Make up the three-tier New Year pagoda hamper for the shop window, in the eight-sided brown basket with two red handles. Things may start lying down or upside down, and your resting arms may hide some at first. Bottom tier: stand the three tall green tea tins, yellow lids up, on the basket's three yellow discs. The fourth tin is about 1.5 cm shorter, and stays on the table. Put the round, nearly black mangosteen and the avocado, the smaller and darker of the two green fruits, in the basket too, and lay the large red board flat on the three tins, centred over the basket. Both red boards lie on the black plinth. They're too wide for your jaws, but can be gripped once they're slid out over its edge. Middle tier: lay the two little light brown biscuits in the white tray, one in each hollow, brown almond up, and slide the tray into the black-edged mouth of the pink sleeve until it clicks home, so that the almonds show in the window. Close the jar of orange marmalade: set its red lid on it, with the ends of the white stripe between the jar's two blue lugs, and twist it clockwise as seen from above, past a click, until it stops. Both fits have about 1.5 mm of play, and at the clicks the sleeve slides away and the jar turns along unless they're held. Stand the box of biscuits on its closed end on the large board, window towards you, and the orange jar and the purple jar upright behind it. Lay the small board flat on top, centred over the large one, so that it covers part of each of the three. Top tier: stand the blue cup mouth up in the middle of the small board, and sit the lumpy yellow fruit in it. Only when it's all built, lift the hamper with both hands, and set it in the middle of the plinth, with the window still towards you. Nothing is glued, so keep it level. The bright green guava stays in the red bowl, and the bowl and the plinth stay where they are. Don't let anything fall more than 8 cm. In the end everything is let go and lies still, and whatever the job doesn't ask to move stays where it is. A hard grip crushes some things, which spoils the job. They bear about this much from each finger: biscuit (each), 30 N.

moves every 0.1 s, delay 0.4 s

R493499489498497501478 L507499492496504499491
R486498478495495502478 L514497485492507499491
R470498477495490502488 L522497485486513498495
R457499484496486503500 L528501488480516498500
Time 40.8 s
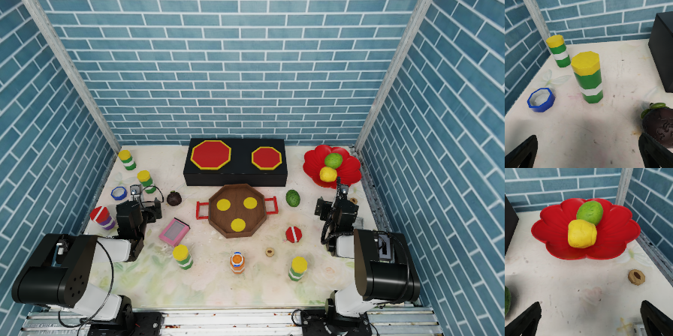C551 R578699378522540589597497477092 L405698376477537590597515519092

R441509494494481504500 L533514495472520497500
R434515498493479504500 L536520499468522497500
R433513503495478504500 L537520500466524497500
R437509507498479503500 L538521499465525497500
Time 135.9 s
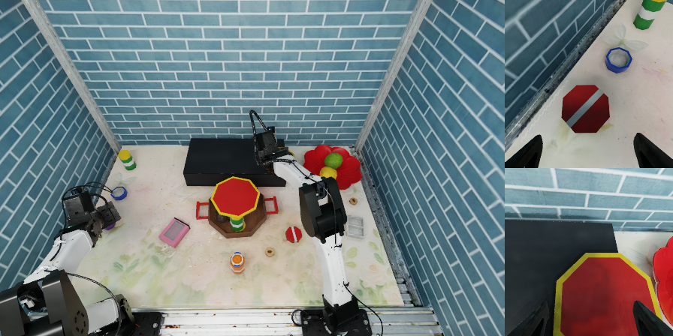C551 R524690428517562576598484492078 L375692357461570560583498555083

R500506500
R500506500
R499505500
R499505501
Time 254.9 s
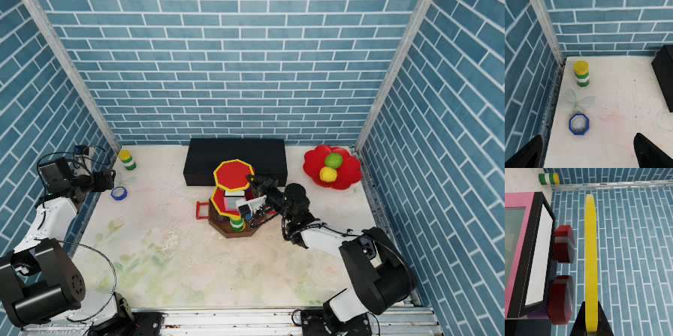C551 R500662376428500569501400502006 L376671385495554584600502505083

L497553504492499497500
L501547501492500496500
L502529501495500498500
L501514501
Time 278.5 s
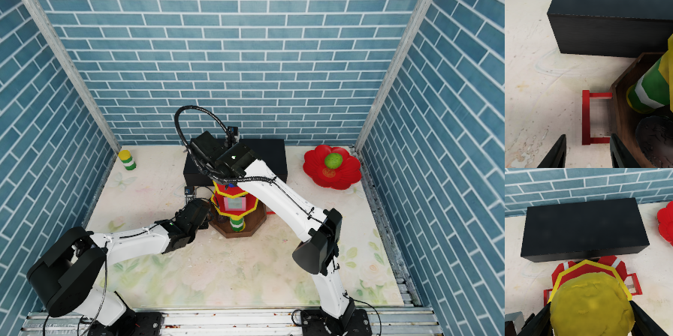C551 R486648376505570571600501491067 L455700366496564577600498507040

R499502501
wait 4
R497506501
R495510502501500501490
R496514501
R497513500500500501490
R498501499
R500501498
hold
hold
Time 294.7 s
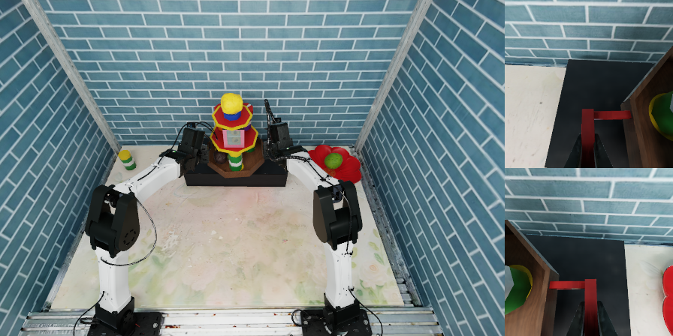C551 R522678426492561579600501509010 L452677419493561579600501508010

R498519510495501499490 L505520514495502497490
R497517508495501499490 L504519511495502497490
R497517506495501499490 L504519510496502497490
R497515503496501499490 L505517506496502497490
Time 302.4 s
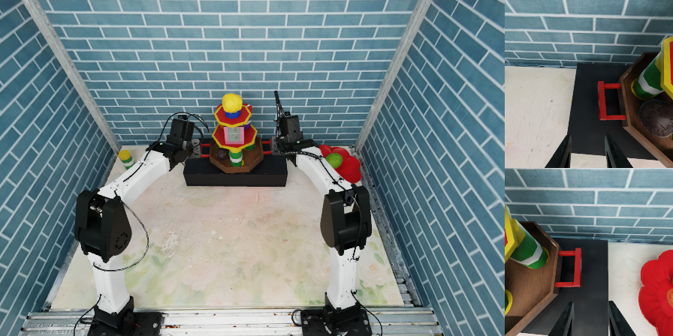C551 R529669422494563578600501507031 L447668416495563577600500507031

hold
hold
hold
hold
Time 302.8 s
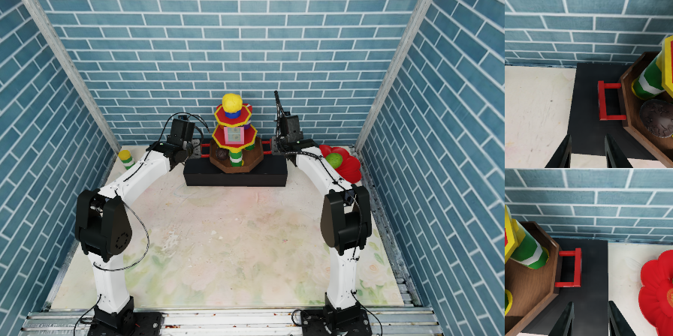C551 R529669422494563578600501507031 L447668416495563577600500507031

hold
hold
hold
hold
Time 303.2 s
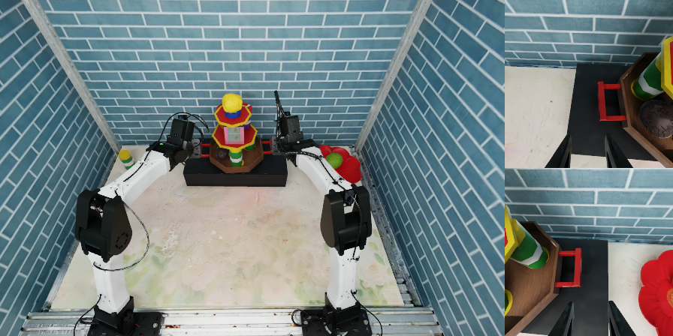C551 R529669422494563578600501507031 L447668416495563577600500507031

hold
hold
hold
hold
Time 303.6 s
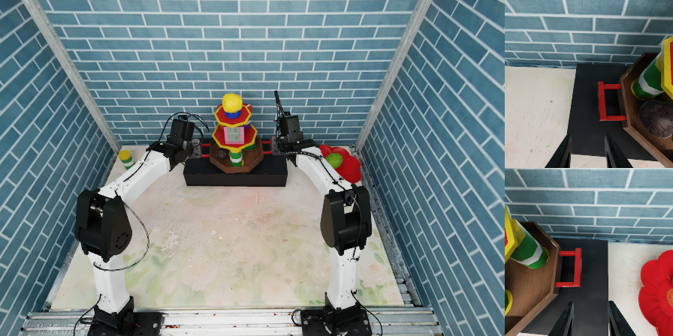C551 R529669422494563578600501507031 L447668416495563577600500507031

done
